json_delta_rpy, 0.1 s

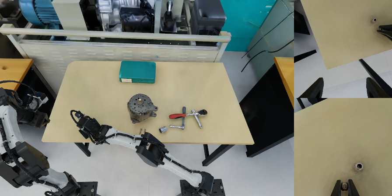R 334 308 33, 56 58 -60, 72 -69 1, 11. L 290 459 195, 32 -12 -94, -35 -94 1, 60. Camera -99 -23 948, 56 -2 -83, -2 -100 1

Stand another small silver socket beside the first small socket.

{"right": {"position": {"x": 0.2, "y": 0.4, "z": 0.2}, "grip": 0.00}}
